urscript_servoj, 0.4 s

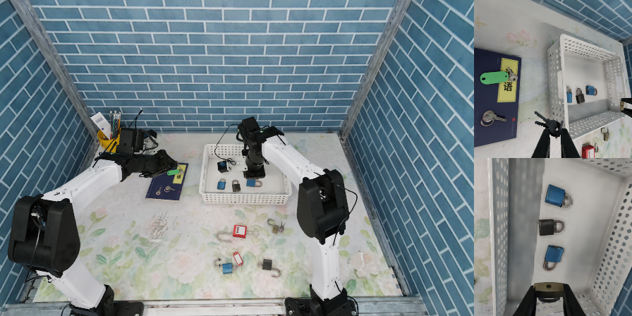R joints 24 117 104 -60 -1 -74, 420 -108 131, 24 14 -96, 96 12 26, 29. L joints -10 98 72 -23 25 -27, 429 154 168, 52 -52 -68, -6 -82 57, 12. Camera -130 -51 868, 64 -2 -77, -1 -100 1
servoj([0.4204, 2.0424, 1.8160, -1.0517, -0.0233, -1.2857]) # right
rq_move(174) # right
servoj([-0.1786, 1.7071, 1.2551, -0.4019, 0.4360, -0.4647]) # left
rq_move(222) # left

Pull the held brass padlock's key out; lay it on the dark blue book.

servoj([0.3207, 2.3725, 2.1433, -1.1501, 0.2528, -1.7870]) # right
rq_move(255) # right
servoj([-0.0503, 2.0231, 1.4609, -0.4266, 0.2953, -0.4640]) # left
rq_move(255) # left
